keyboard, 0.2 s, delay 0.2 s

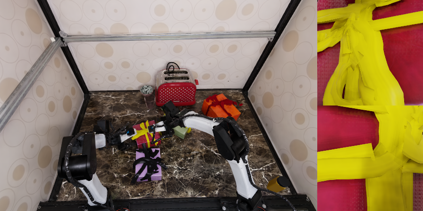R 2 834 509, -51 85 16, -29 -34 89, 71. L -143 829 459, 74 54 39, 30 25 -92, 71. Camera 877, 0 77 64, 100 0 0

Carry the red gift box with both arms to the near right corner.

R> d3 r14 w2 l1 x1 L> a1 r16 x1
